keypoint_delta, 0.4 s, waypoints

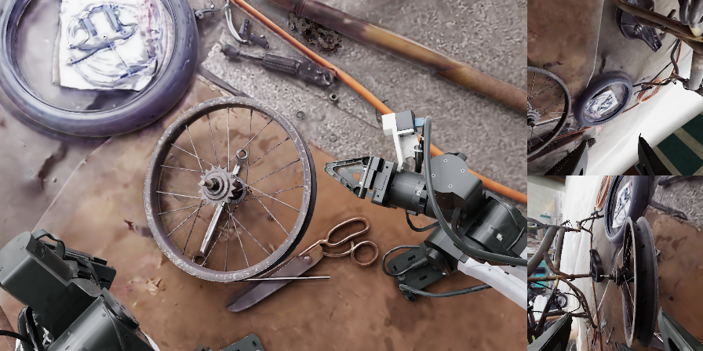R 119 1024 241, -87 35 36, 40 91 10, 77. L -261 856 90, -43 80 41, -81 -55 21, 43. Camera 1231, 0 97 22, 100 0 0

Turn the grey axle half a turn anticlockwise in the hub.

done
